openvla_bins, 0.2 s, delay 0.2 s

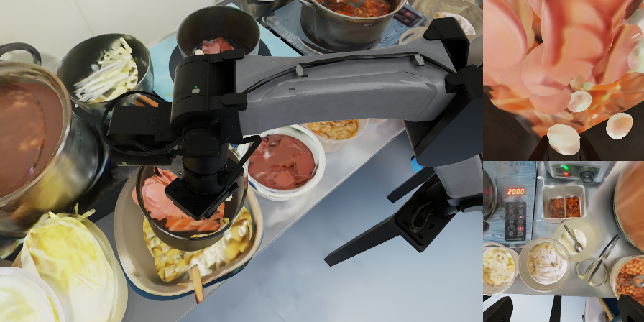R 614 -517 575, -31 10 94, 76 -58 31, 92. L -57 76 483, -8 58 81, 62 -61 50, 24. Camera 591, 0 -45 -89

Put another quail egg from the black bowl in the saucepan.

128 128 128 128 128 128 255 132 104 112 132 120 131 60
